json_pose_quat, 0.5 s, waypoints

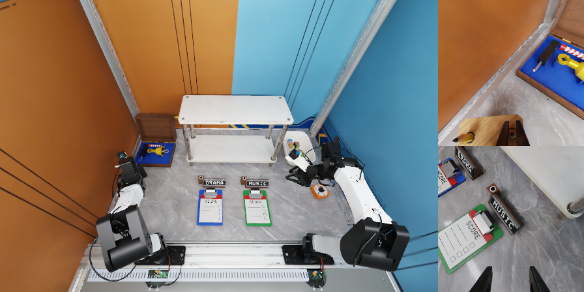R 276 -249 183, 37 54 -76, 79 -61 -5, 38. L 333 482 125, 67 48 -57, 58 -82 -1, 8. Camera -143 75 863, 65 -1 -76, -1 -100 1
{"right": {"position": [0.276, -0.249, 0.183], "rotation": [0.173, -0.844, -0.408, -0.301], "gripper": 0.038}, "left": {"position": [0.333, 0.482, 0.125], "rotation": [0.145, -0.844, -0.267, -0.442], "gripper": 0.008}}

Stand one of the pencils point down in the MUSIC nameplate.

{"right": {"position": [0.267, -0.169, 0.223], "rotation": [0.338, -0.829, -0.259, -0.363], "gripper": 0.037}, "left": {"position": [0.333, 0.482, 0.195], "rotation": [0.147, -0.837, -0.269, -0.453], "gripper": 0.005}}
